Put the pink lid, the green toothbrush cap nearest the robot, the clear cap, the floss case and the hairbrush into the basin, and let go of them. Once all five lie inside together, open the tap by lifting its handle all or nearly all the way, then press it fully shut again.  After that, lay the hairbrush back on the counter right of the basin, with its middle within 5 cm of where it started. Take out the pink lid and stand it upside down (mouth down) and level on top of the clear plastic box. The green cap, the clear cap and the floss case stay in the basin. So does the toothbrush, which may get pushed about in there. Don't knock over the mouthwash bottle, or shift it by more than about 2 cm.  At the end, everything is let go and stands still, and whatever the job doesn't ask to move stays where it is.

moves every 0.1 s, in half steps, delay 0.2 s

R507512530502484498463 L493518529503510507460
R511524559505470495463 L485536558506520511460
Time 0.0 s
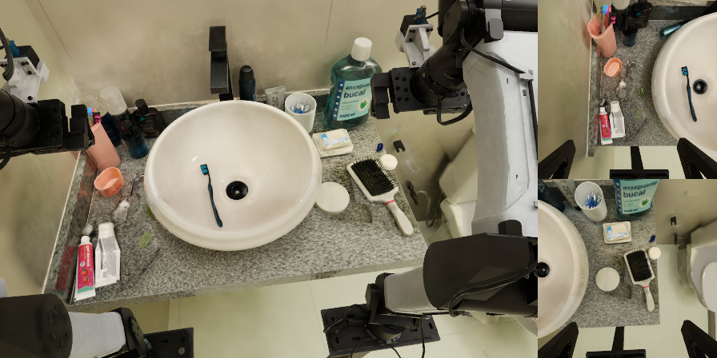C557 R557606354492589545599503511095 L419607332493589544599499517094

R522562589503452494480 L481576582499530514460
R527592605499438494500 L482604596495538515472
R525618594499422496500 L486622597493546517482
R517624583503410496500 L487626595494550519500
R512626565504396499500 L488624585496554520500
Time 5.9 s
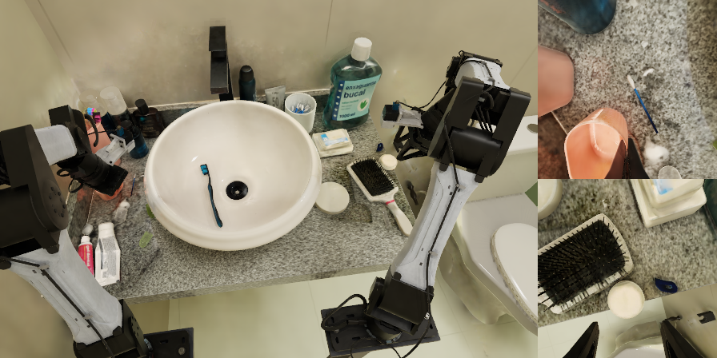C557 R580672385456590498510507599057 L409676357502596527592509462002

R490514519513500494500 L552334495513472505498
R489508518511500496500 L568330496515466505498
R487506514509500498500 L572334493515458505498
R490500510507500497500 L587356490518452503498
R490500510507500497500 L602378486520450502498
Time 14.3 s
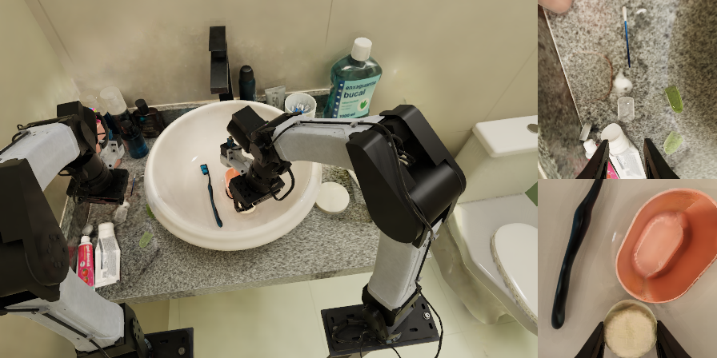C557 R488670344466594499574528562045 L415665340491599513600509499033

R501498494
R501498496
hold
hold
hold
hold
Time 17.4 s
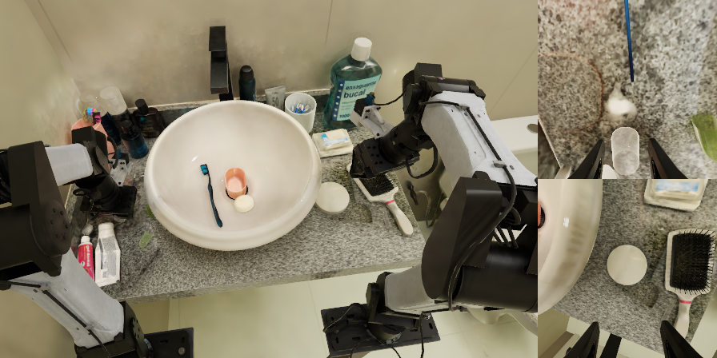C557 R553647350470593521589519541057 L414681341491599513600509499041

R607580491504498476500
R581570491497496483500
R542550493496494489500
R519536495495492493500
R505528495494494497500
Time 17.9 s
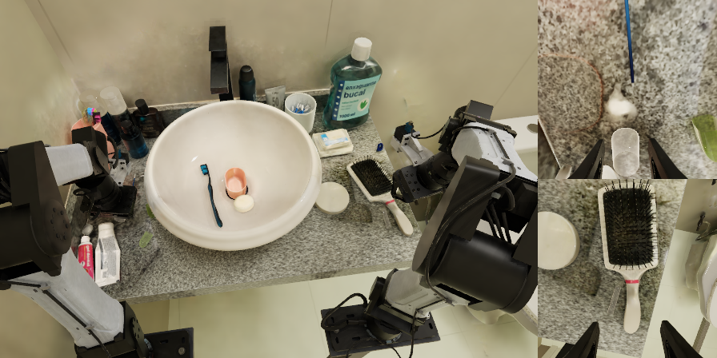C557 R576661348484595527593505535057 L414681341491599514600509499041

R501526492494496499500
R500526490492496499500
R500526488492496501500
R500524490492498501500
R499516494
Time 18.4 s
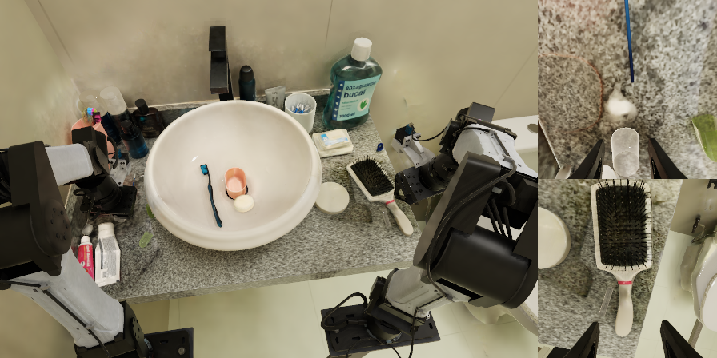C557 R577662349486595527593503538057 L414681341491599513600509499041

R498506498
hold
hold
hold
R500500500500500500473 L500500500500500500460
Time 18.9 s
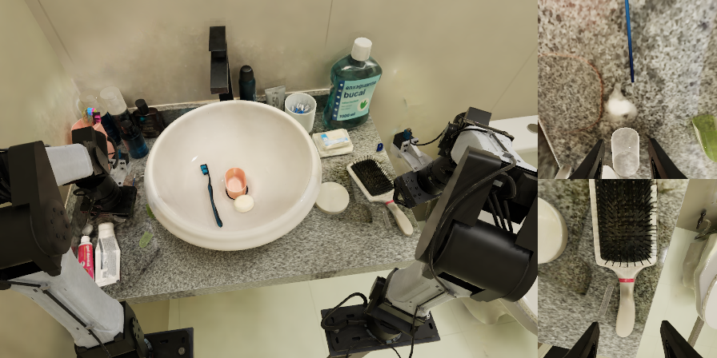C557 R577665348486596525592504538057 L414681341491599513600509500041

R500500500500500500473 L500498500500500500460
R500500500500500500486 L500500500500500500479
L500500502500500500479
L500498502500500500479
hold
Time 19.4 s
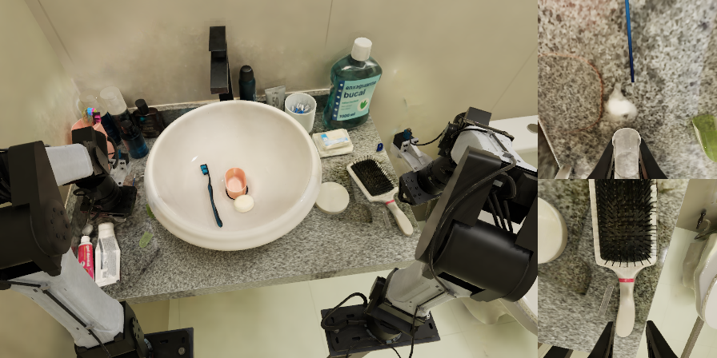C557 R577665348486596524592504538030 L414681341491599513600509500021

R502522511504502499500 L506472491494502497490
R506544521509504498500 L510446479491504494490
R503560519507506497500 L520414479489510492490
R501562518504506499500 L527386489498518491490
R500546522505504497500 L543352500506530491490
R504536525507504497500 L561336501508542487490
R501532518504502499500 L578330508513554484490
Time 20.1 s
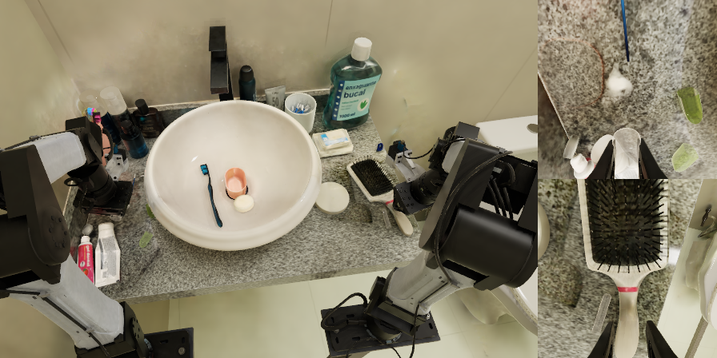C557 R577675348486596524593504537030 L415671338493599508600507497021

R496534509500502500500 L587332512515564483490
R495524505 L608358512520582481490
R494522499 L626380513524596482490
R495522495 L645430508524610482490
R494524491493502503500 L655466508524618482490
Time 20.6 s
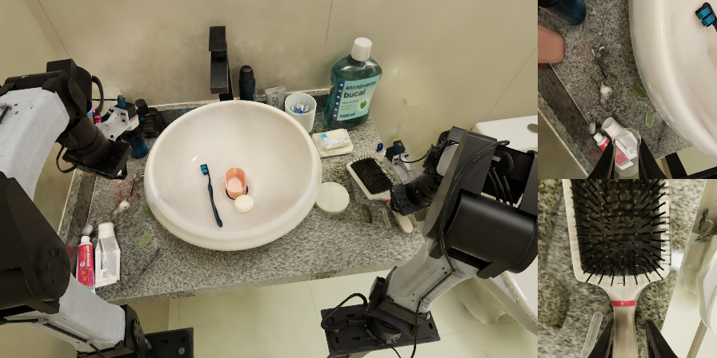C557 R577678351487595527593502537030 L427643344503598519593504464021

R494524491493502503500 L658506501522622480490
R494524491493502503500 L657534496522624480490
R494524489491502502500 L654562492516618481490
R494524487491502502500 L652576493513612482490
R494524487492502501500 L636578492509592483490
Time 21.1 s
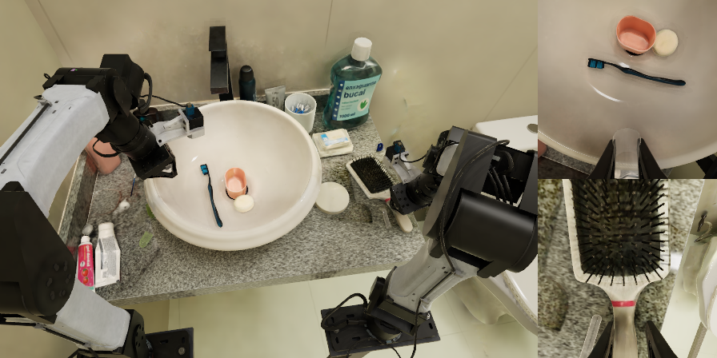C557 R577678351487595528593502537030 L454643344526595515547501412021

R494524487492502501500 L618576487507572485490
R494524487491502502500 L586564487506548487490
R494524487491502502500 L565558492506530489490
R494524487491502502500 L542550492502518490490
R494524487492502501500 L532546490498512489490
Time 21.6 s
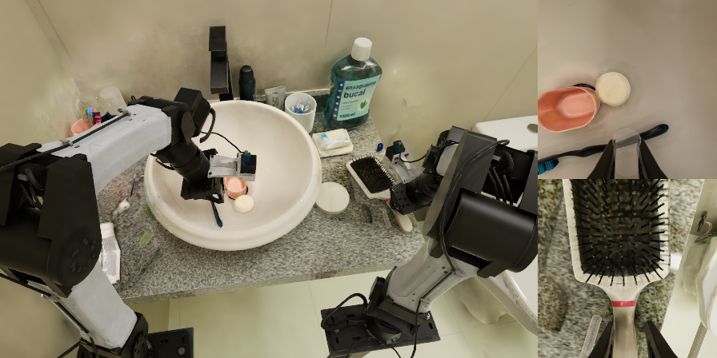C557 R577678351487595528593502537030 L475661341533594499501499400021

R494524487491502502500 L526528493500508490490
R494524487491502502500 L523510494500508490490
R494524487492502501500 L523496498502508490490
R494524487491502502500 L522492500502508490490
R494524487491502502500 L521492498502508490490
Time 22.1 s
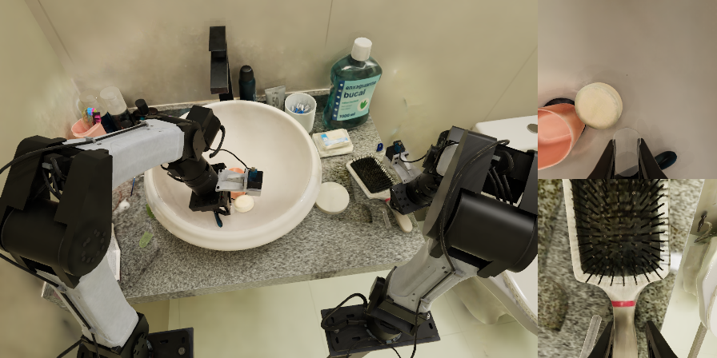C557 R577678351487595528593502537030 L477669339533594497497498400021

R494524487492502501500 L521492496502508490490
R494524487491502502500 L517492497499506492490
R494524487491502502500 L511494498499504494490
R494524487492502501500 L506496499
R494524487492502501500 L502496500
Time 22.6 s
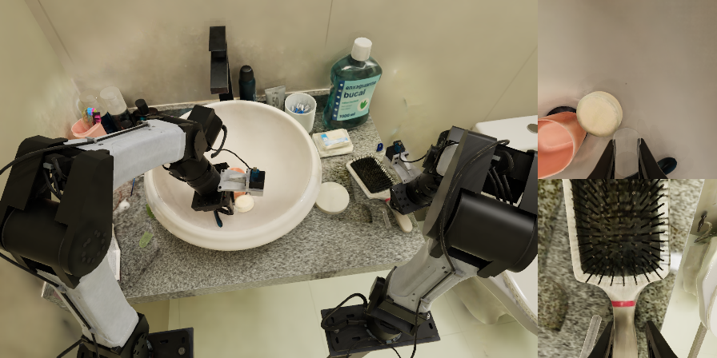C557 R577678351487595528593502537030 L479669339536593496495498400021

R494524487491502502500
R494524487491502502500
R494524487491502502500
R494524487492502501500 L500498502500498500514
R494524487492502501500 L500498502500498500513
R494524487492502501500 L500498502500498500511
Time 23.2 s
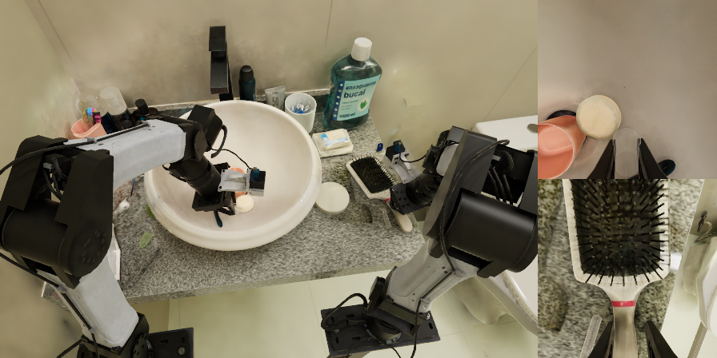C557 R577678351487595528593502537030 L480668339537593496494498400021

R494524487491502502500
R494524487491502502500
R494524487492502501500
R492504488489502502500 L496472497498494500500
R492486490487502504500 L494444497494488501500
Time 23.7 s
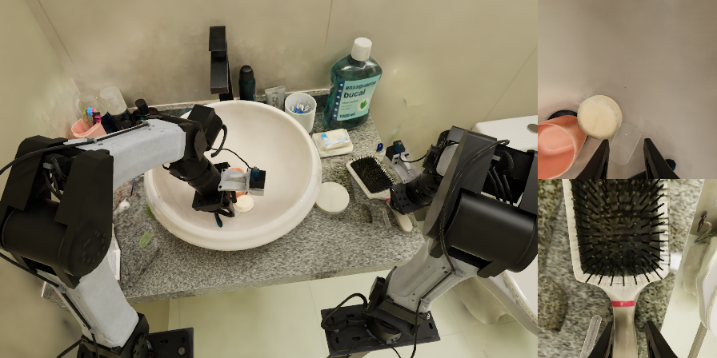C557 R577678351487595528593502537030 L480668339537593496494498400033

R489476494489502502500 L487414502499468494500
R489468502496502501500 L483394503506450489500
R493472507 L453388477508434481500
R497476508 L431390455508426477500
R500476510 L401414429507426475500
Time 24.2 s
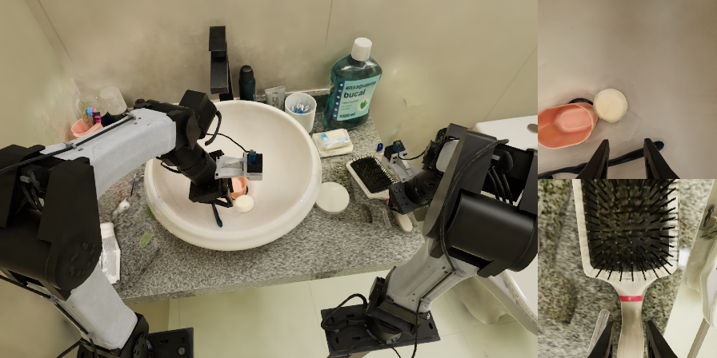C557 R576677350485596524593505537030 L479657340540592503508499400033

R502478513 L389432419505428472500
R502478513 L374458434513424472500
R501478514 L365480451522418471500
R502480513 L364532467525412474500
R501488506 L369570484527410474500
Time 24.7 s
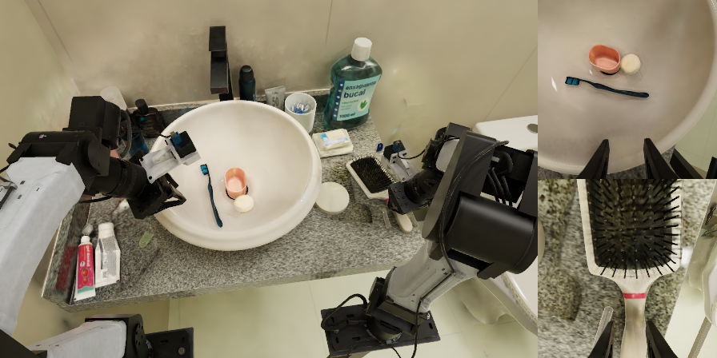C557 R575676350485596523593505536030 L455639329544582536558505418033

L396606491521418475500
L415616497518426477500
L443594502513444482500
L458570505513458486500
L471526515515476497500
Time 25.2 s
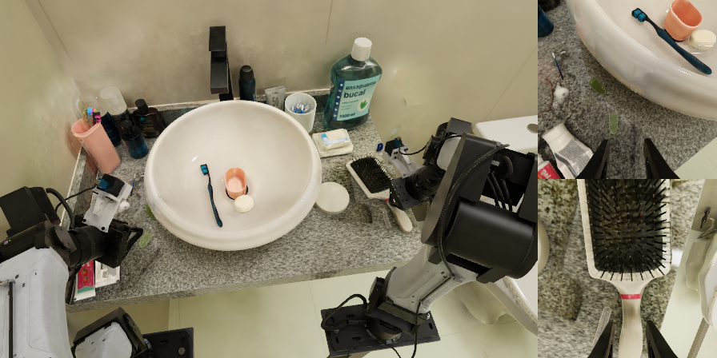C557 R576674351486596525593504536030 L434659319527574561594493466033

L479508516514486501500
L487496514511494504500
L492498509508496503500
L495502505506498503500
L495502505506498503500
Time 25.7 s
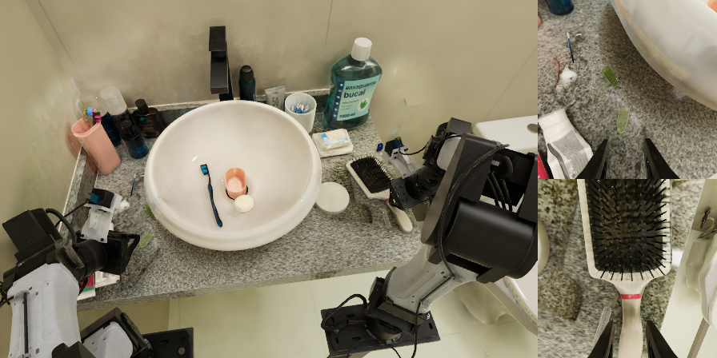C557 R575674351486596525593504536030 L430665320522571567597490479033

L495504503
hold
hold
hold
hold
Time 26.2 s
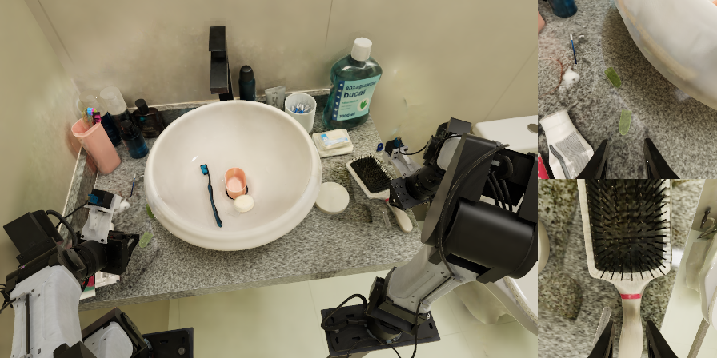C557 R575674351486596525593504536030 L429665321521570568597491479033

hold
hold
R508514512502496498506 L494514519506496503500
R516526523507490497506 L486528540513492508500
R511542518502492498500 L492544541509492508500
R501552506496492501500 L495548538505492507500
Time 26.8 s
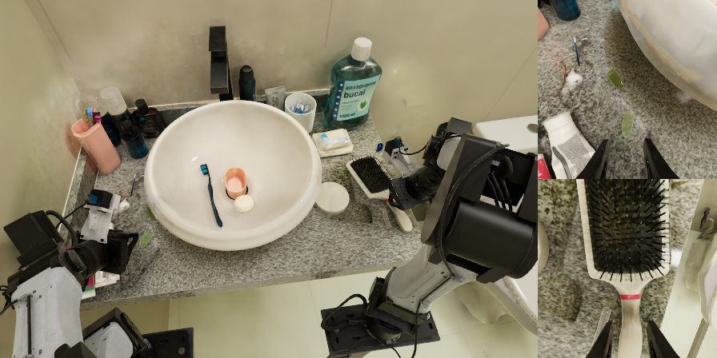C557 R576675351486596526593504536034 L429666322520568570598492480033

R496540499495496503500 L487536536506492509500
R495530493 L483526536508492510500
R496524491 L487526526504494509500
R496524489 L497534516497496504500
R494524487 L496526509495496503500
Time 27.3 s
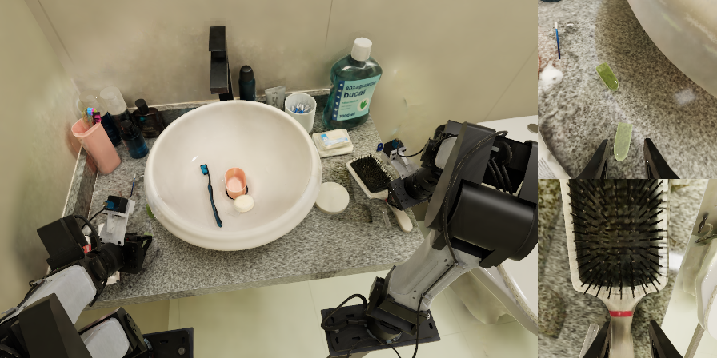C557 R577678354487596526592502538036 L432677325521568570598490480033

R494524487495498503500 L490512508499496506500
R494524487495498503500 L486500510502496509500
R495524485493498503500 L489500506501498508500
R495524483491498502500 L491504502499498506500
R495524481490500500500 L492504501497498506500
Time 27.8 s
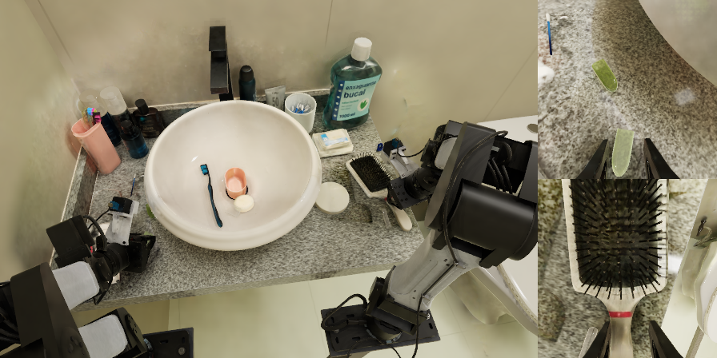C557 R577678355486595528592502539036 L432680327521569570598489481033

R497522481490500500500 L494504501
R498524479490500500500 L496504501
R498524479490500500500
R496522479490500500500
R498524479490500500500 L499496504
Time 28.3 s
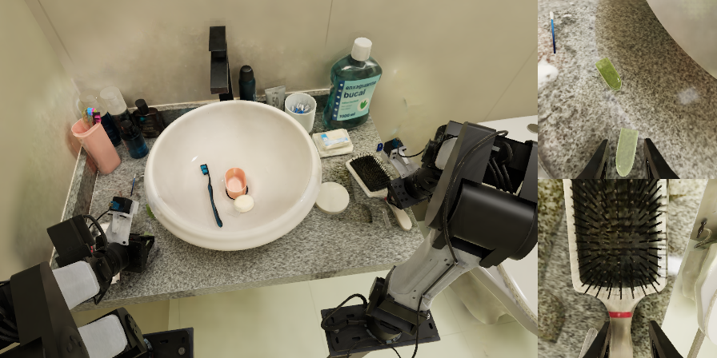C557 R577678355485595529592502539036 L432681327519570569598491482033

R498524479488500500500 L499496504
R498524479488500500500 L499496504
R498524479488500500500 L497496504
R498524479488500500500 L499496504
R498522479488500500500 L499496504
R493506482490500500500 L497496504502500500495
R490490486490500500500 L497496504502500500495
R490492486490500498500 L500496502502500500494
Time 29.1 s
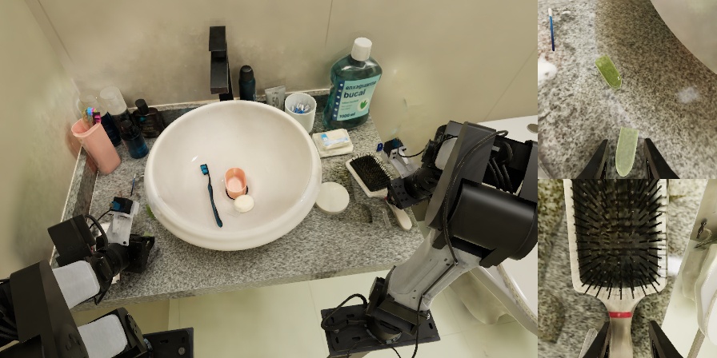C557 R577678355485594529592502540036 L432681326519570568598491482032

R494492491492500499500 L500496502502500500494
R496498491494502499500 L500498502502500500494
R496502491494502499500 L500498502502500500494
R496508491494502501500 L500498502500500500494
R494514489492502501500 L500498500500500500494
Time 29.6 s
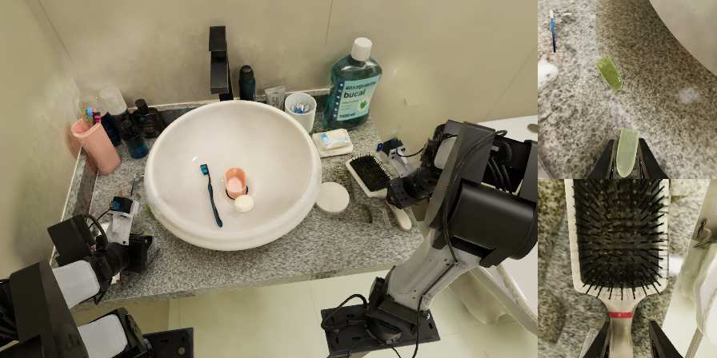C557 R576678355486595528592502540036 L431681327519570569598491482021

R492518486492502501500 L500500498500500500494
R491524484489502502500 L500500498500500500494
R491524484489502502500 L502500498500500500494
R491524484489502502500 L502502498498500500495
R493524482490502500500 L503502496498500500507
